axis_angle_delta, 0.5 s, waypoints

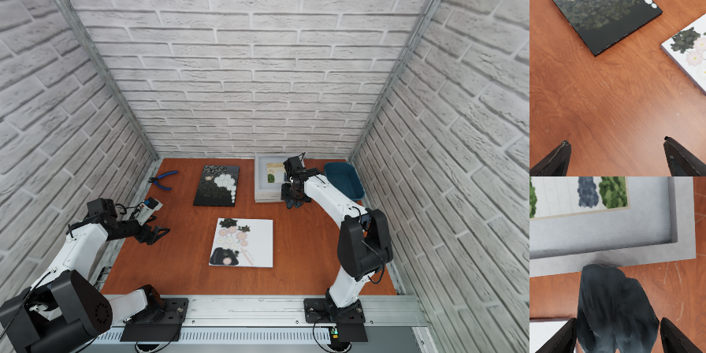R 395 -192 123, 35 -4 -94, -10 -100 0, 74. L 264 343 123, 50 -38 -78, -60 -80 1, 82. Camera -45 -57 802, 63 -1 -78, 0 -100 1

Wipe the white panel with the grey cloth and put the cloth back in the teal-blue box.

right position: -8.7 18.4 0.9; rotation: 0.00 -0.37 -0.93 5.1; gripper: 6.7
left position: 0.0 0.0 0.0; rotation: 0.78 0.54 0.32 0.1; gripper: 8.2
